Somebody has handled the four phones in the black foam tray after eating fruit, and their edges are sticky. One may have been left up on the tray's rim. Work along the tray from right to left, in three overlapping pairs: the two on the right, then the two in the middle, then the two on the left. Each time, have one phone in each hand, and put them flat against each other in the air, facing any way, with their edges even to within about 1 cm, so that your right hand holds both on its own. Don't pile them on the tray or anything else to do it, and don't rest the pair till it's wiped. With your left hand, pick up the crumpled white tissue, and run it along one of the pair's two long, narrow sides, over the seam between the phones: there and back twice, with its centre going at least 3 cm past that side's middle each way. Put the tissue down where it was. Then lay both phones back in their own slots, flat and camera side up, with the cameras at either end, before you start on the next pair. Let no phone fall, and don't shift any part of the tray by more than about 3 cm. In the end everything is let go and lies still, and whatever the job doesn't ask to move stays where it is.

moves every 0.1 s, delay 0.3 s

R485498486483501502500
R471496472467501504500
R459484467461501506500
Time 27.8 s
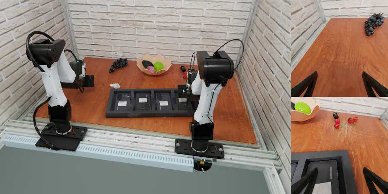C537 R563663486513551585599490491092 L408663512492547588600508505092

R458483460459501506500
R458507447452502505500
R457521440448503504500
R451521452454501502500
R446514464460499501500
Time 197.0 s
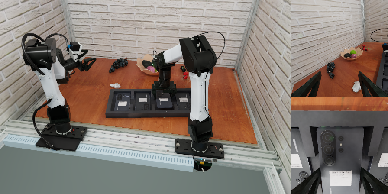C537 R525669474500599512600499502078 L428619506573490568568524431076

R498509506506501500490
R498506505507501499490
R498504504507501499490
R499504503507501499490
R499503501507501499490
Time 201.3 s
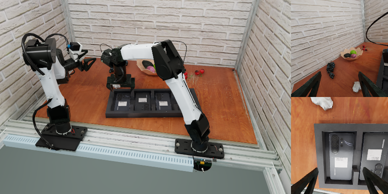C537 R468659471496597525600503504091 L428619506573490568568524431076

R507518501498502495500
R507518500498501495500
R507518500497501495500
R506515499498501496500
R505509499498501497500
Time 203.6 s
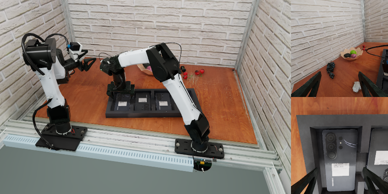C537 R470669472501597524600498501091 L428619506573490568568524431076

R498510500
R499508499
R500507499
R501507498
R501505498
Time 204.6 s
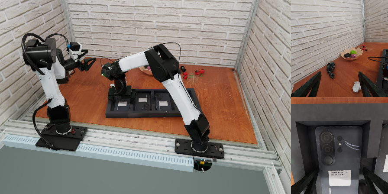C537 R470674472500597525600499501091 L428619506573490568568524431076

R500501499499499499460 L500500500500500500516
R500500499499499499460 L500500500500500500516
R501500499499500499460 L500500500500500500508
R501500499499500499460
R501500499499500499460
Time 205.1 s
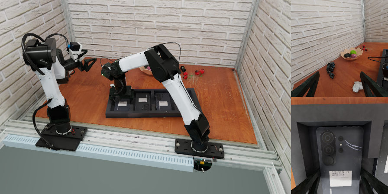C537 R470674472500597525600500501078 L428619506573490568568524431091

hold
hold
hold
R501499500
R502498500
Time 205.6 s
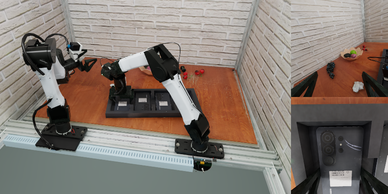C537 R470674472501597525600499501078 L428619506573490568568524431091

R503493501499500499490
R504488502499500498490
R507478501498500497490
R510468499497500497490
R508453504498488499490
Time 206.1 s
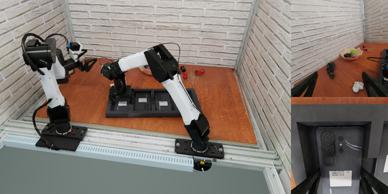C537 R470673472502597524600498502078 L428619506573490568568524431091

R507441510499476500490
R517438515501463502490 L510500496500504500500
R521436517501455506490 L521500491500508500500
R527435514503448508490 L543501479500517500500
R529433511505443510490 L559501469500523500500
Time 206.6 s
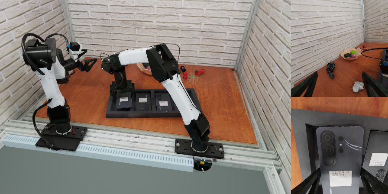C537 R473665474503599517598494517078 L428619506573490567567524430091

R530436505508440511490 L568501457500528500500
R529440502510439511490 L568503449500530500500
R527443498514439511490 L563503443499530499500
R525444497517439512490 L559502440499529499500
R524445494520439512490 L552503450498523500500
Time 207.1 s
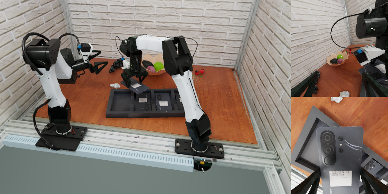C537 R489648480488599511571501570078 L452620495590490542543525413091

R523444493523440512490 L547504462497516500500
R525446492525448512490 L536501477498510500500
R526447490525455511490 L528499489499505500500
R514458491519469510490 L515498500
R501468493514480508490 L506499505
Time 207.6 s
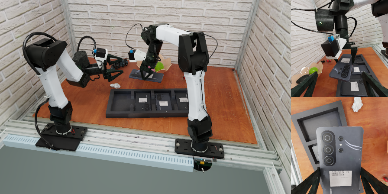C537 R504635480471595511514492599078 L475620475599489508511524404091

R491478494509487507490 L501501506499497500500
R488482494507492507490 L500501505
R489482495506494507490 L500501504
R490482496506496507490 L500501504
R491482498506497506490 L500500503
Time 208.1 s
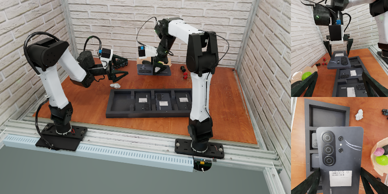C537 R510628479465593514491482598078 L479619474599489507509524403091

R493485499505499505490 L500500502
R496491501504500503490
R498498503
R500502503
R500502502
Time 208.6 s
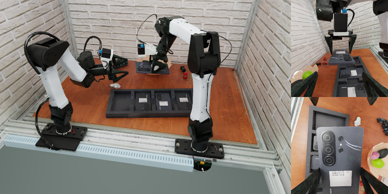C537 R508624478459590517488476596078 L479620475599489508511524403091

R500502502
R501502501
R501502501
R501502501
R501502501
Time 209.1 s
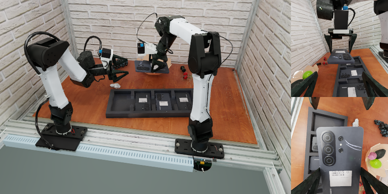C537 R507623478458589518488475596078 L479620475599489508511524403091

R501502501
R501502501
R501502501
R501502501
R501502501
R501502501
R501502501
R500502501
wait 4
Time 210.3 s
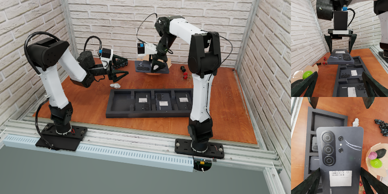C537 R508624478459589517489476596078 L479620475599489508511524403091

hold
L507502502500499500500
L514504504499498500500
L520506505
L521509506
L520508507
L519506507
L519504506
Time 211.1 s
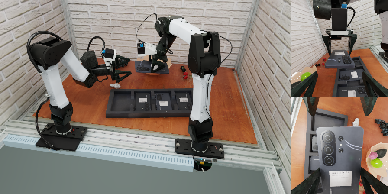C537 R507624478459590517489476596078 L484621475599490508510524403091

L519503506
L519504505500499500500
L520505505
L513505504
L507504502
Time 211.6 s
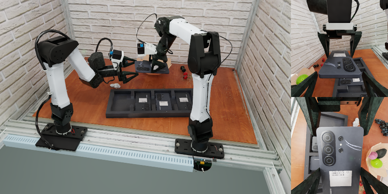C537 R507624478459590517489476596078 L492622476599490508511524403091

L501502502
L501501501
hold
hold
hold
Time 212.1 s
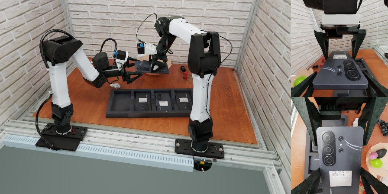C537 R507624478459590517489476596078 L495623477599490509511523403091

hold
hold
L500501500499500500460
L500501500500500500460
L500501500500500500460
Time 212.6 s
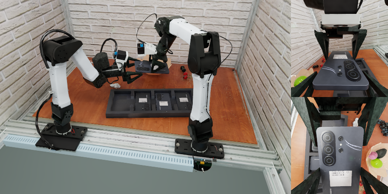C537 R507624478459590517489476596078 L495623477599490509512523403091

L500501500500500500460
L500501500499500500460
hold
hold
hold
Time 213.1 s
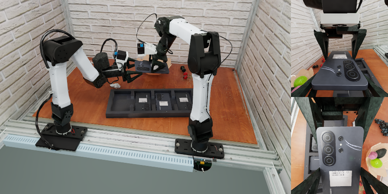C537 R508624478459590518489476596078 L495623477599490509511523403078

hold
R500499499500499500514
R500499499500499501514
R502495495498499500513
R505494489496500499500 L499495499
R510489490497499499500 L496490501504499497490
R514487492498498499500 L494490504504498497490
R523489495 L481490520504493497490
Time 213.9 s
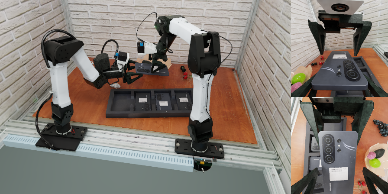C537 R507622479458589519489475596091 L496626478599493510511520403078

R530494497499498499500 L470490534504488498490
R533502498495504499500 L453490550504482498490
R531506498493509499500 L444490555504479498490
R516516500488523499500 L440490551504479498490
R504526504484536499500 L439490547504480498490
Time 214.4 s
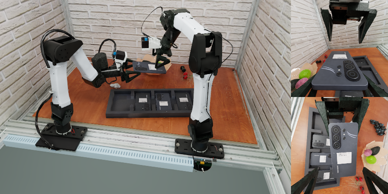C537 R515617479459589519490474596091 L488626487598493521522520404078

R492539503481546498500 L450489535505484499490
R485548503480551496500 L460489525505488499490
R483553503481554495500 L479489511505494499490
R484553505483557495500 L490489503505498499490
R486553503487559495500 L497489499505500499490
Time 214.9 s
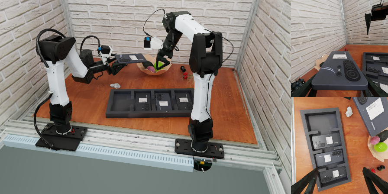C537 R514623479466592519525490596091 L465626507588493547548520414078

R486551502490560496500 L498489498505500499490
R486550499493560497500 L499489498505500499490
R486549499496561497500 L499489498505500499490
R487548498499560498500 L499490498505500499490
R487547496502560499500 L499490498504500499490
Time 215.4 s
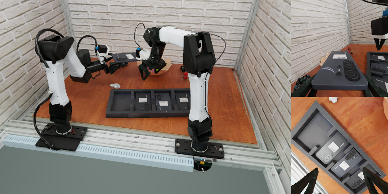C537 R503640478481597518577503564091 L464626508587493549549520415078

R490546496503546499500 L499492498503500500490
R493545497504532498500 L499494499
R502545499503520496500 L499495499
R510546498501512494500
R512534500501508494500
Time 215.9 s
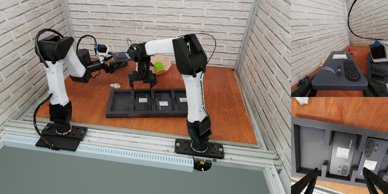C537 R494656473493597523599504512091 L464624508587491548549522416078

R512522501502505495500 L500503500
R510512503502503496500 L500503500
R511510501502502495500 L500503500
R511510500501502495500 L500502500
R512510499501502494500 L500502500
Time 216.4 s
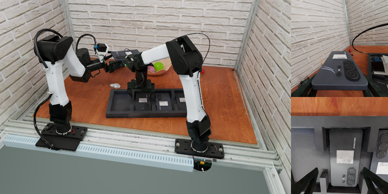C537 R494665473496597523600504504091 L464623507587490548549523416078

R511509499501502495500
R508506500500501496500
R504504500
R502502500
hold
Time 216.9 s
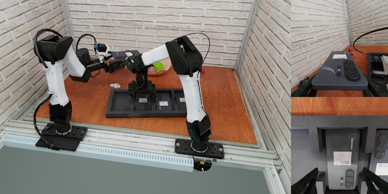C537 R496667472500597524600500502091 L464624507587491548549523416078

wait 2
R499506500500500501500
R499511500
R500516499
R501517498
R500514499
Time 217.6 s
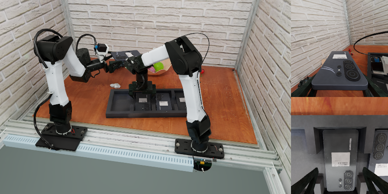C537 R497668473501597524600499502091 L464624507587491548549523416078

R498511500
R497506502
R498503502
R498501501
hold
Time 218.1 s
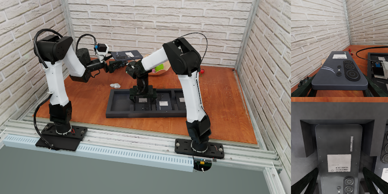C537 R498674472501597524600498502091 L464624507587491548549523416078

hold
hold
R499501499500501500460
R499500500500501500460
R500500499499500500460
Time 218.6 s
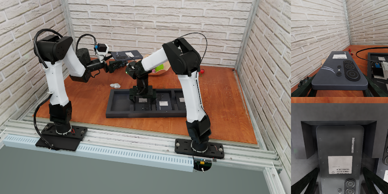C537 R497674472501597524600499502091 L464624507587491548549523416078

R500500499499500500460
R500500499499500500460
hold
hold
R500499500
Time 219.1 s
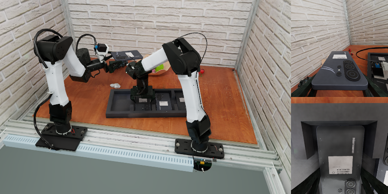C537 R497674472500597525600499502078 L464624507587491548549523416078

R500498500
R501494501499500499490
R502490501
R504481500497500498490
R505473498497500497490
R503459502497493498490
R501448505498486499490
R502442509499471502490
R503439510499458504490
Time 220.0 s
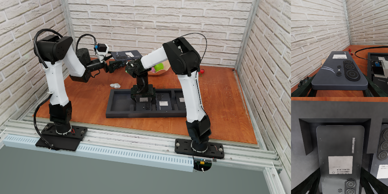C537 R498670471504598520600495502078 L464624507587491548549523416078

R508438509500449505490
R509436508502445507490
R509435505505442508490
R509434502507441508490
R509434499510440509490
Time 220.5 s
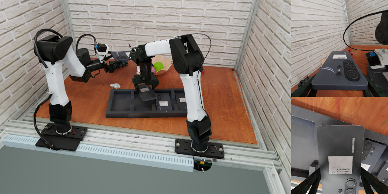C537 R502655476496599513591498542078 L464624507587491548549523416078

R510433497512440510490
R511433494515440511490 L504500498501502500490
R511432492518441511490 L508500495500503500490
R510433489521442511490 L525500483500508499490
R510433487523443511490 L540500472500513499490
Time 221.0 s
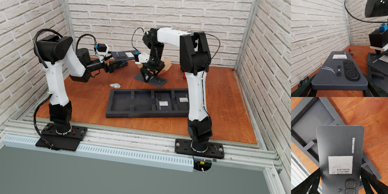C537 R508638479480598510548501588078 L464624507587491548549523416078

R507440490521457510490 L553500458501518499490
R506448493518471509490 L556501452500520499490
R499461493513482508490 L553501450500520500490
R495470493510488507490 L550502448499519500490
R487478495508492507490 L540502455499516500490
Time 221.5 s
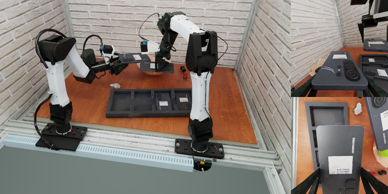C537 R515621479467593513497486599078 L478623496594490532534523409078

R482482498509494507490 L532502462499513500490
R479487498508495507490 L518502478499508500490
R475492496506495507490 L510502489499504500490
R480490496506497506490 L504502497
R486486497506498506490 L503501499
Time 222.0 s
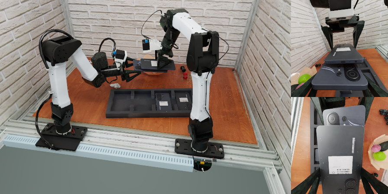C537 R514621479465593513490483598078 L495623478599490510512524404078

R489485496506497506490 L502500500
R491484496505497505490 L503499499
R491484496505497505490 L503499499
R491484496505497505490 L502499500
R492485497505498505490 L502500500
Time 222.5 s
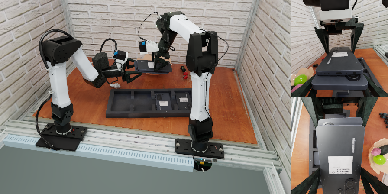C537 R511622478464592513490482598078 L495624477599491510511523403078

R495487498504498505490 L502500500
R498492500503499503490 L502502500
R499498501 L502503501
R500501502 L501503502
R501502502 L501502502
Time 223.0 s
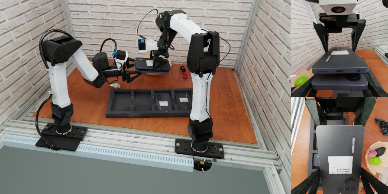C537 R509618477460590516489477597078 L495623477599490509511524404078

R501502501
R501502501
R501502501
hold
hold
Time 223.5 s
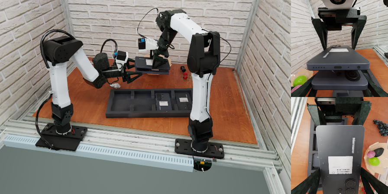C537 R509618477459590516488477597078 L495624477599490509511523403078

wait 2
R499504502
R499507503501501500490
R498510504
R499511504
R500507504503502499490
R500506503503502499490
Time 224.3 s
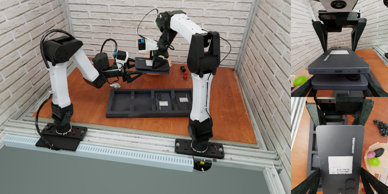C537 R509621478460590516488478597078 L495624477599490509511523403078

R500503501502502499490
L499497499
R501498500 L499496499
R501498500 L499496499
R500498500 L499496499
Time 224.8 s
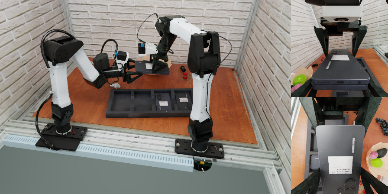C537 R508624478460590516488477597078 L495625478599491510511522403078

R501498500 L499496499
L499496499
L499496499
L500497499
L500497498
L500497499
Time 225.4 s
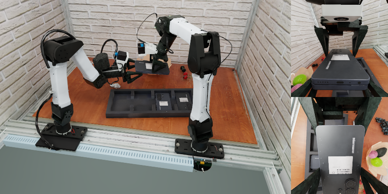C537 R508624478461590518489477597078 L495625478599491510511522403078

L499497499
L500498499
L500498499
L500498499
L500498499
L500498499
L500498499
L500498499
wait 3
R500501501500500500515
R500501501500500500515
R500501501500500500514
R500501498
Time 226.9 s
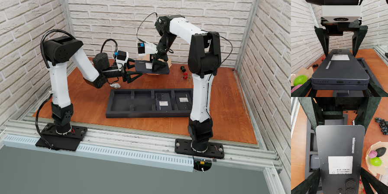C537 R508623478461590518490476597079 L495624478599491510511523403078

R500502497
R500502497
R502500494497499500500
R503499492496499499500
R505493492496498500500
R506487493497497501500
R517488499499496502500
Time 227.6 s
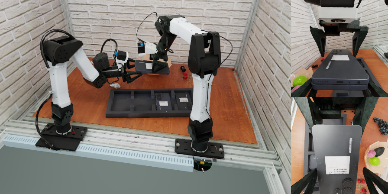C537 R509623478461590519490476596092 L495624477599491509511523403078

R526495503499496502500
R535502504498497501500
R536504503499497501500
R528508501498497502500
R520511499497497502500
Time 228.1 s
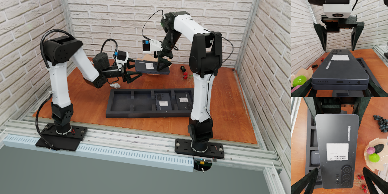C537 R518620480461590519490476597092 L495624477599491509511523403078

R509510496496497502500
R501506495497497502500
R497505494497497502500
R496505494497497502500
R496504495497498502500
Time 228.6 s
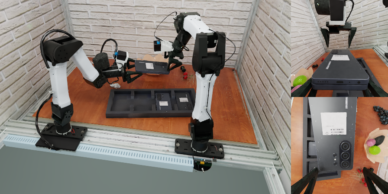C537 R527622482462590520491475596092 L495624477599491509511523403078

R497503495497498503500
R497503496497498502500
R498503496497499501500
R499503498
R500503499
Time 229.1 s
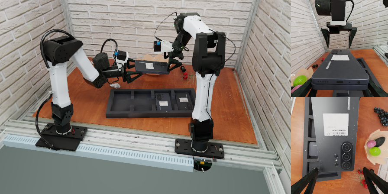C537 R526622481460590518489476596092 L495624477599491509511523403078

R500503500
R500503501
R500503501
R500502501
R500502501
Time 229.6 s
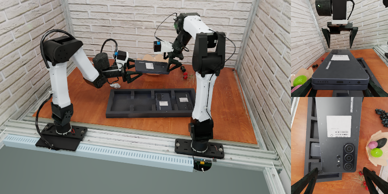C537 R526622480459590516489477597092 L495624477599491509511523403078

R500502501
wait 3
R500502502
R500505503501500500500
R500507504
R499509505502500501500
R499508505
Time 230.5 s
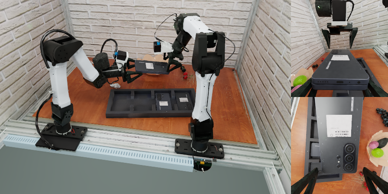C537 R526623480460590516489478597092 L495624477599491509511523403078

R499507505
R498505505503501501500
R498504505503501501500
R499504504
R499500503
